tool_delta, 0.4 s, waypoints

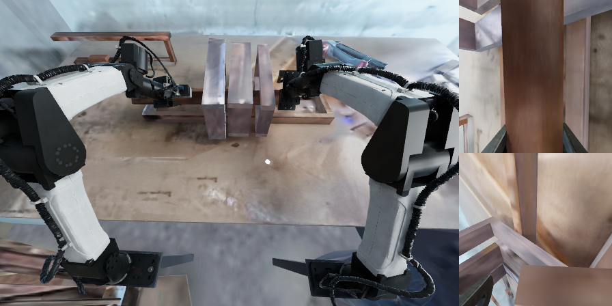R 190 436 528, -21 75 63, 0 65 -76, 88. L -206 435 511, 43 74 52, -1 58 -81, 46. Camera 550, -1 86 51, 100 1 0

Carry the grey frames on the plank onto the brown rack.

R511510506495506503501 L503460487516498503454
